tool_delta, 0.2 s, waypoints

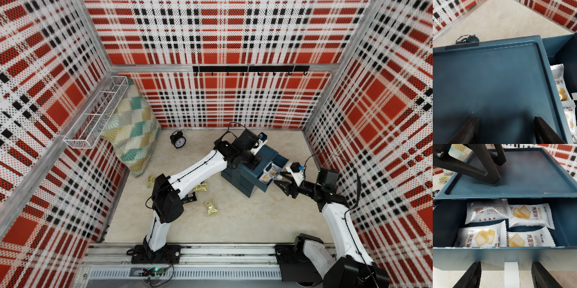R 284 704 385, -70 39 60, 66 3 75, 51. L 171 657 466, 54 72 44, 63 0 -78, 57. Camera 895, 0 77 64, 100 0 0

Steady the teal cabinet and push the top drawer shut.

R514509532499501498501 L479500510499490500501
